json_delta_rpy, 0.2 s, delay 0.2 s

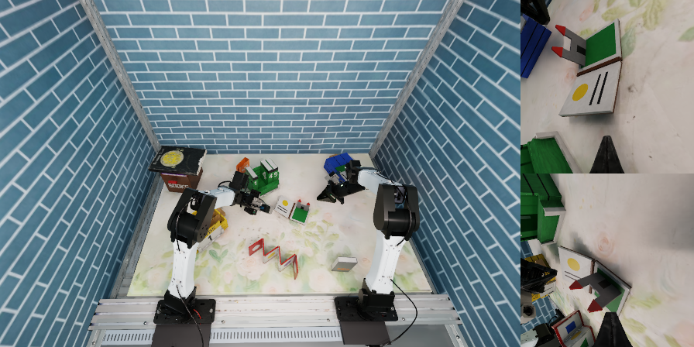R 420 -216 73, 11 70 -71, -13 -70 -70, 0. L 396 17 45, 8 -80 -59, -74 34 -57, 0. Camera -130 60 895, 65 -1 -76, -1 -100 1

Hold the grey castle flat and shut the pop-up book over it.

{"right": {"position": {"x": -0.8, "y": 15.8, "z": -9.9}, "rotation": {"roll": 0.0, "pitch": -0.2, "yaw": 0.6}}, "left": {"position": {"x": 2.0, "y": -9.2, "z": -7.9}}}
